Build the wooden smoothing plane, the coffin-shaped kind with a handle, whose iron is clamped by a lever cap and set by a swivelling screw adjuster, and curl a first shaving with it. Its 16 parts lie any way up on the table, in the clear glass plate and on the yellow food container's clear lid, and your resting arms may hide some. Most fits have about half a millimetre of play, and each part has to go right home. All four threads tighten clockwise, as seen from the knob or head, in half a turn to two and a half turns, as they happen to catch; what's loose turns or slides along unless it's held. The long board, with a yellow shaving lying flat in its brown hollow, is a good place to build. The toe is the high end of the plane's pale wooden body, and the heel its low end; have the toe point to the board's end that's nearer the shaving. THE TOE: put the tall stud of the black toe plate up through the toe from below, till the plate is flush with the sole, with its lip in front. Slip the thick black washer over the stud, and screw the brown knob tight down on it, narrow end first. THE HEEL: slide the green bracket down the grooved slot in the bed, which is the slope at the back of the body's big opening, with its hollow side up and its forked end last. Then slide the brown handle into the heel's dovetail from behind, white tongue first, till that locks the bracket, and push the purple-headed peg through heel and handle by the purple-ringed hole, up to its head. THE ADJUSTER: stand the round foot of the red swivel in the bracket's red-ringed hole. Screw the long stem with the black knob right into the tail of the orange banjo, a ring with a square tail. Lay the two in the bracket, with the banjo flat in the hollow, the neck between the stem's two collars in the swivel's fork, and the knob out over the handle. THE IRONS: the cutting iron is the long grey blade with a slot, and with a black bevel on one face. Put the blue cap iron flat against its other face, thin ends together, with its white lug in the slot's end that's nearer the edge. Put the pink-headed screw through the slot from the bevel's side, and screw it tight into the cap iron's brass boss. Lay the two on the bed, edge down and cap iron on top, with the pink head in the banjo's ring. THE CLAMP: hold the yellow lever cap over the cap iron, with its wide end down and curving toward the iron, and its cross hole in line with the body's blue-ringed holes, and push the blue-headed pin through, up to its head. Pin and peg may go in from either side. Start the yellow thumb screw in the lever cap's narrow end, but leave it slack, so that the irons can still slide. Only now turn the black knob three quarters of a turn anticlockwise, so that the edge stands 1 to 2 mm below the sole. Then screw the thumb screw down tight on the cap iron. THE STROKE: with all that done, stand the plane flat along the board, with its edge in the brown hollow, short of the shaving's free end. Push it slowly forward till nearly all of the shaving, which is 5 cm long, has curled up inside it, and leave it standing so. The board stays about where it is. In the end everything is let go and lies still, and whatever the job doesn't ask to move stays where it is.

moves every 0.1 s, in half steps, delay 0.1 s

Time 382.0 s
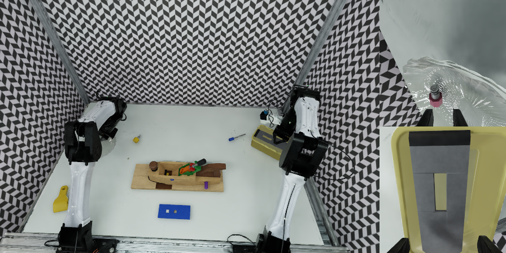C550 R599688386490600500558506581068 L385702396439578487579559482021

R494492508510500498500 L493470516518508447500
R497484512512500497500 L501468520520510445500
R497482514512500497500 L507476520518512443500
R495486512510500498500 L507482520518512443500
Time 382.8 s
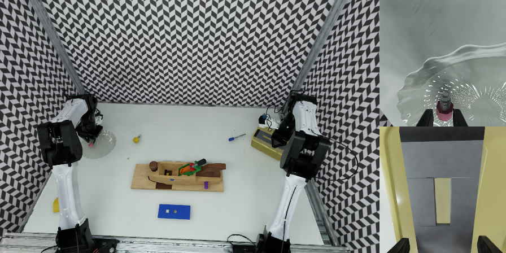C550 R600692386491600502559503581068 L378703393480597489597518485021

R494500508 L511462526520512455500
R494500506 L511460526518512463500
R492500506 L509464524517508475500
R492498506 L517478515511508483500
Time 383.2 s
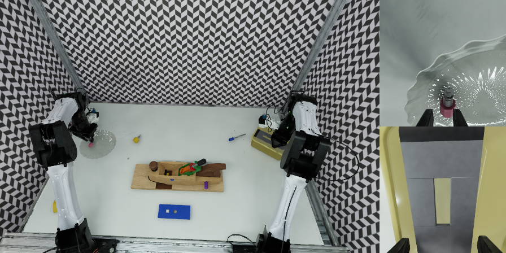C550 R600692386492600503559502581068 L376700395494600495599506484021

R492498506 L521484513509508488500
R492498506 L519482515510508490500
R492498506 L517482515510506490500
R494500506 L515482513508506494500
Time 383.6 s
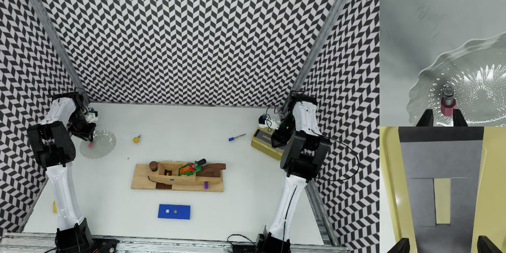C550 R600692386492600503559502581068 L378701395497600496598502482021

R494498504 L509482512508504496500
R494498504 L504484510506502498500
R494500504 L502484510
R494500502 L500486508
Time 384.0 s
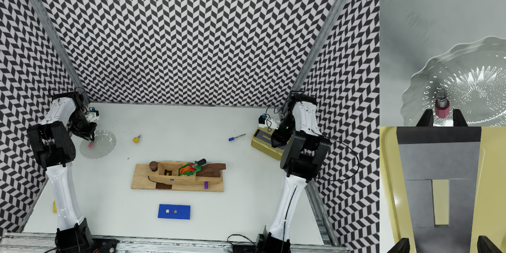C550 R599692386492600504559501581068 L379700396500600498598500481021

R496498500 L498490502
L500496498
hold
hold
